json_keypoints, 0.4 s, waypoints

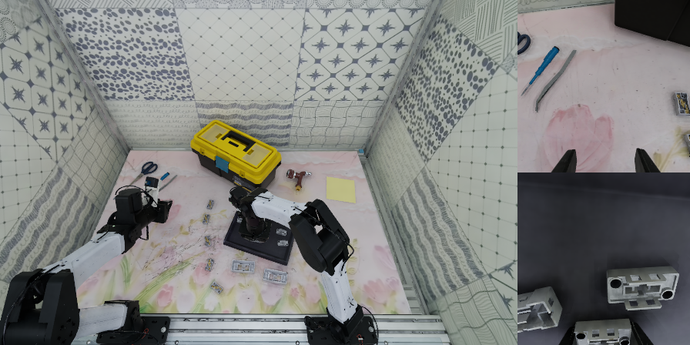R 285 -51 23, -1 0 -100, -23 -97 1, 36. L 373 278 125, 80 -14 -59, -17 -99 0, 44. Camera -109 -63 886, 63 0 -77, 0 -100 0
{"right": {"points": [286.3, -50.6, 142.9, 291.2, -24.0, 22.7, 278.5, -78.2, 23.1]}, "left": {"points": [277.3, 294.9, 195.4, 367.6, 246.4, 125.3, 378.6, 309.3, 125.0]}}

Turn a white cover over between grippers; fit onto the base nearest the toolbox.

{"right": {"points": [283.1, -52.0, 170.6, 290.3, -25.8, 51.2, 280.8, -73.3, 50.1]}, "left": {"points": [276.7, 287.6, 198.5, 362.8, 230.3, 129.6, 375.1, 293.1, 122.8]}}
